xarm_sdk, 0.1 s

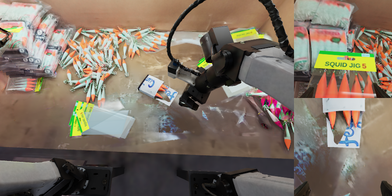R 286 -124 94, 14 26 -95, 87 -49 -1, 93. L 381 466 246, 77 6 -64, 14 -99 8, 69. Camera 56 -1 549, 42 4 -91, 4 -100 -2
right.set_servo_cartesian([286.4, -124.4, 94.3, -179.6, -17.3, 60.6])
right.set_gripper_position(844)
left.set_servo_cartesian([381.0, 465.8, 245.9, 173.3, -49.9, 13.1])
left.set_gripper_position(630)

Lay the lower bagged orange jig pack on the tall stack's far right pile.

right.set_servo_cartesian([286.3, -124.4, 94.4, -179.5, -17.3, 60.6])
right.set_gripper_position(850)
left.set_servo_cartesian([397.1, 480.0, 270.3, 178.0, -54.6, 13.0])
left.set_gripper_position(584)
